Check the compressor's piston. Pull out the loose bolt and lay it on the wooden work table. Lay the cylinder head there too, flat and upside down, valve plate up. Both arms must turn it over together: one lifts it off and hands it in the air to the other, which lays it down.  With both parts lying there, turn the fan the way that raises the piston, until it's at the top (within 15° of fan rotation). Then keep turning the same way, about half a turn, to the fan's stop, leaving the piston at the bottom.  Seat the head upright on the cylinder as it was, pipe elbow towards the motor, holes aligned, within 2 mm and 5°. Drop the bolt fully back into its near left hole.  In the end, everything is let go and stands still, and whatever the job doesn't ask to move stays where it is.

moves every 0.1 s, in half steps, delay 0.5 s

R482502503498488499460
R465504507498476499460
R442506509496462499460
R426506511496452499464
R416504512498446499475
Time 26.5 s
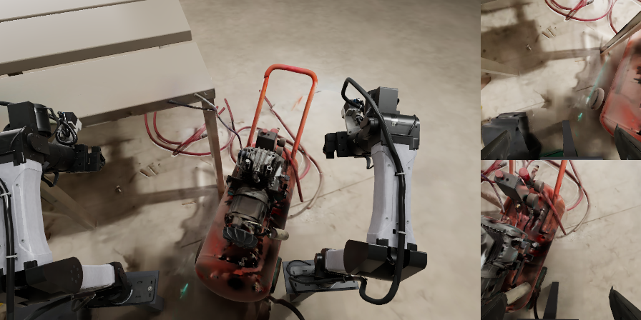C556 R570651366495588547600501507092 L394653354497588547600500506092

R413498513500444500492
R412494511502444501500
R412494511504444501500
R411498508501442502500
R411498508501442502500
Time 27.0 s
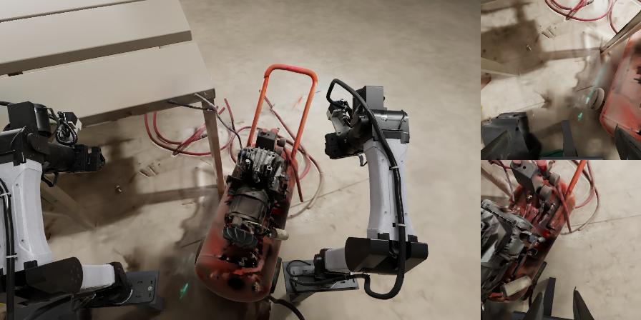C556 R561655367488590541596500528018 L394653354497588547600500506092

R409500508501442502500
R407500505503442503500
R408502502503442505500
R413500501503446505500
R435496501503460505500
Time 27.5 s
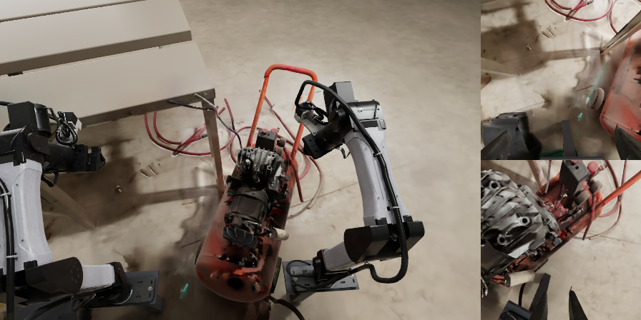C556 R545657369476592531580500560017 L394653354497588547600500506092

R442494499503466505500
R447494498503468505500
R447494498502470507500
R453496497502472507500
R463492498502480507500
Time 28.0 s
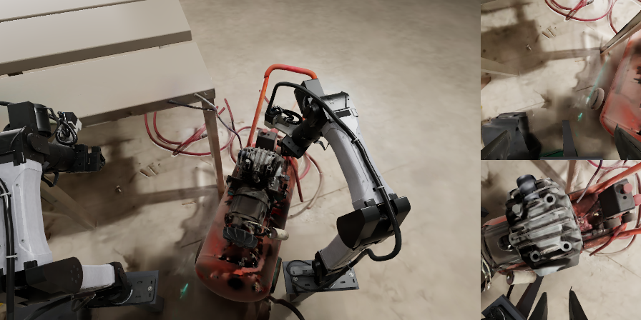C556 R530661370469593520555501584017 L394653354497588547600500506092

R466490497502482507500
R468488497502484507500
R466490497500484506500
R465492499500484506500
R465492499500484506500
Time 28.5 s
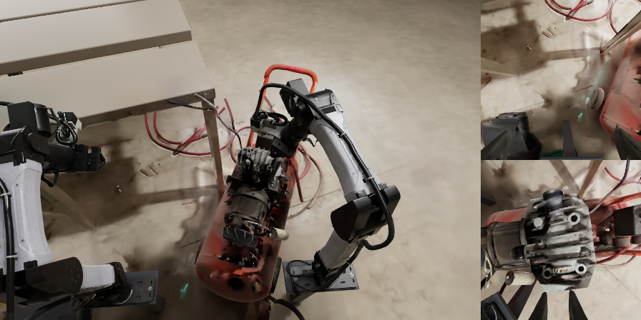C556 R523663370466593514541501591017 L394653354497588547600500506092

R469492498502486507500
R476488497502490507500
R480486499502494507500
R482488499502496507500
R482488499502496507500
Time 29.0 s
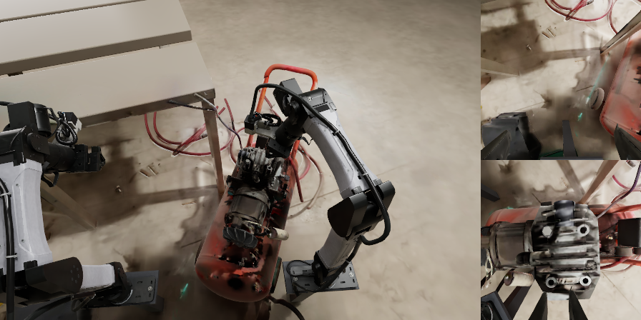C556 R520664370465593512534501594017 L394653354497588547600500506092

R482488499502496507500
R482488499502496507500
R484488500500496506500
R485488500500496506500
R491492502
R494496498
R494496498
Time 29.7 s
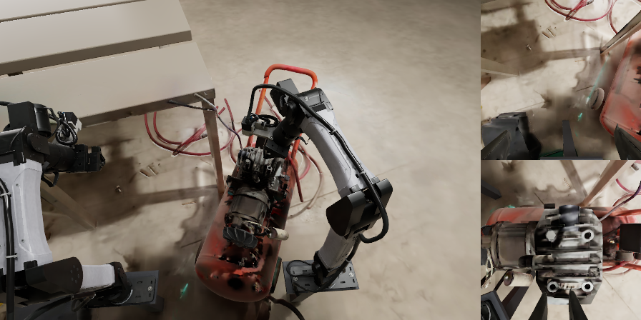C556 R518664370465593511531501595017 L394653354497588547600500506092

R496496499
R496496499
R496496499
R496498499
R496498499
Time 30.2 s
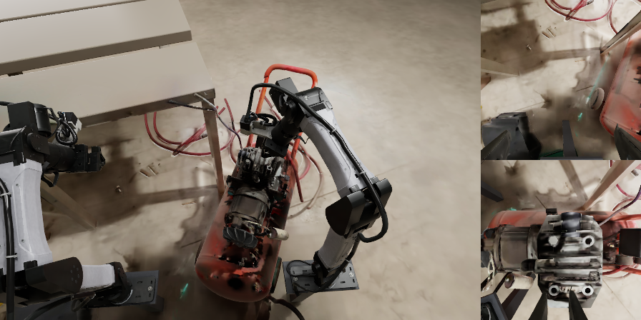C556 R517663370463592511530501595017 L394653354497588547600500506092

R496498499
R496498499
R496498499
R496498499
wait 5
R487508503502500499500
R472518505
R461530508503502497500
R464540509500506492500
R473548507497508489500
R490540508496510491500
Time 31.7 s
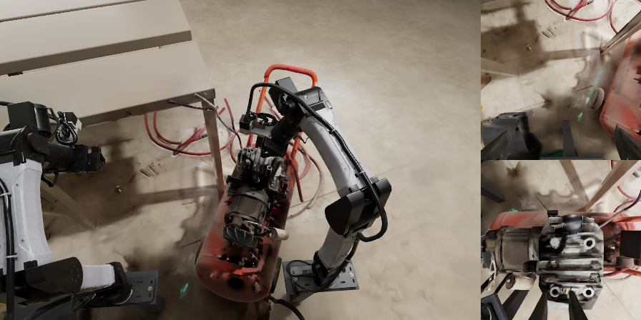C556 R516662369462592510529501596017 L394653354497588547600500506092

R498536508496510491500
R498534508498510491500
R495536505498508491500
R497538503496508491500
R501534504496508493500
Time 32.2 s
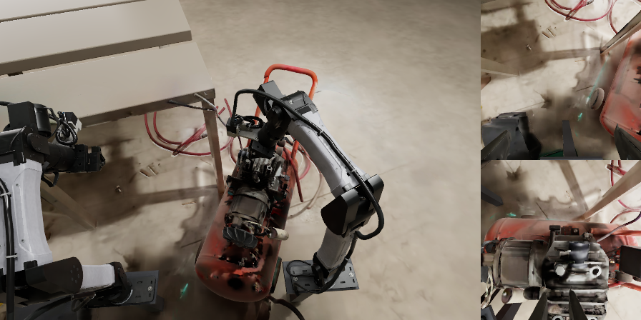C556 R507665370462592512526498597017 L394653354497588547600500506092

R502534507496508493500
R503536505494506492500
R503534503494506492500
R505530504496506493500
R507524504498506493500
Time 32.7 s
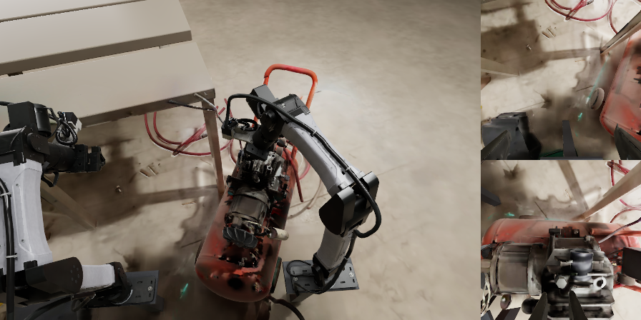C556 R504668371463592513527498596017 L394653354497588547600500506092

R507522504498506493500
R510522503498506493500
R508520502498506493500
R508520502499506496500
R508520502497506495500
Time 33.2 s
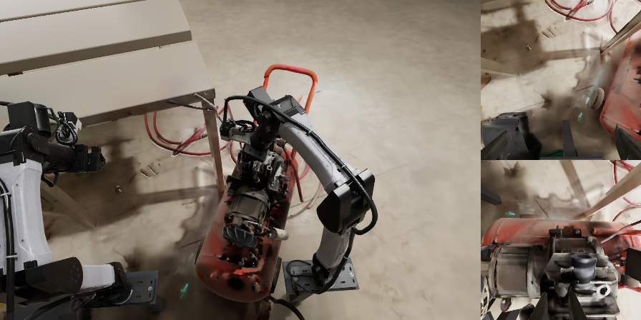C556 R504670371464593511527499596017 L394653354497588547600500506092

R510520503497506495500
R510516503497506495500
R510516503497506495500
R510516503497506495500
R510516503497506495500
R510516503497506495500
R510516503499506496500
R508514502499504496500
R505506504
R503500503
hold
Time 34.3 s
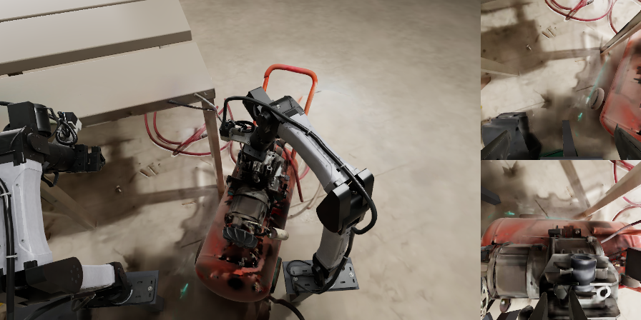C556 R504671371465593511528499596017 L394653354497588547600500506092

hold
R504502501
R506502502
R504504501
R504502501
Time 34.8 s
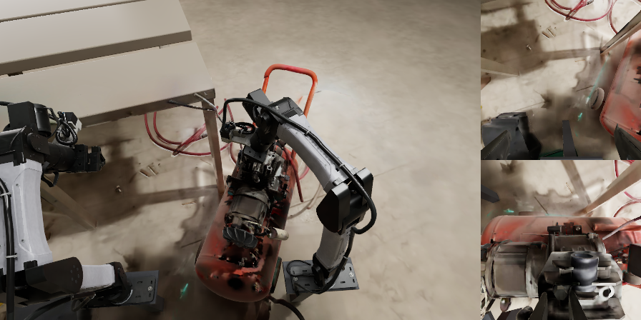C556 R504673371467594511529499596017 L394653354497588547600500506092

R504506501501502498500
R504510501499502498500
R503510503
R501516502497500497500
R501520502495500496500
R501522502495500496500
R500500500500500500500
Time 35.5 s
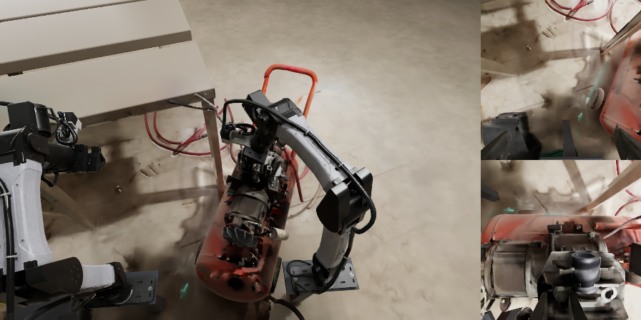C556 R505674371468594510530500596017 L394653354497588547600500506092

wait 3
R501500502
R503498505
R503500505
R503502505
R501508502
R501514502497500497500
R503514503
R503520503495500496500
R503522503495500496500
R506518502
R506524502493500494500
R504530501493500494500
R500500500500500500500
hold
hold
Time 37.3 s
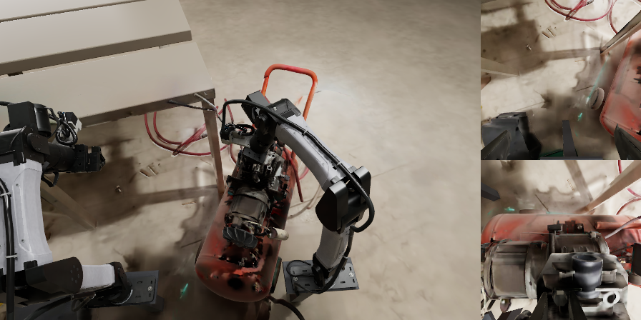C556 R504675371468594509530501596017 L394653354497588547600500506092

hold
R502500501500500500494
R502500501500500500494
R500500500500500500492
R499500498498500501493
R501500498498500501494
R501500498498500501495
R499500498498500501495
R499500498498500501504
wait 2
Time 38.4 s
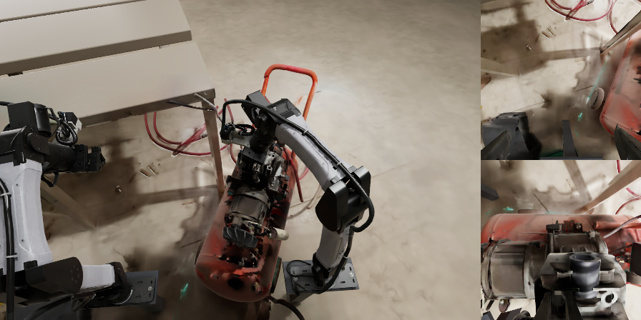C556 R505675372468594510530500595012 L394653354497588547600500506092

hold
R499494498499500502500 L518500503508506500466
R501490498501500502500 L536498506516514500466
R501480498505500504500 L559494506527520499460
R503470497509500505500 L572488501534526497476
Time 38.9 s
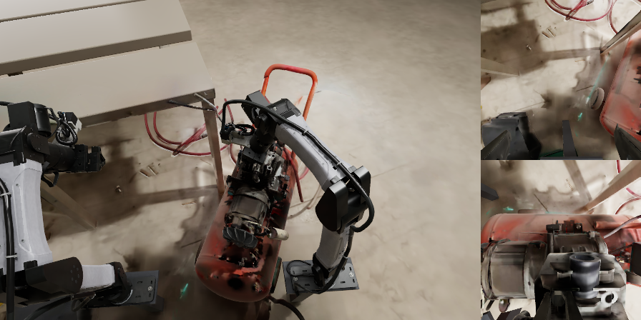C556 R505675372468594510530500595012 L394653354497588547600500506092

R504456495512500508500 L581488500537528494487
R506442493516500511500 L584492498535530493500
R505422491521500514500 L584496498533530493500
R504406487524500519500 L582498496533530493500
R495400482520502526500 L580498495533530493500
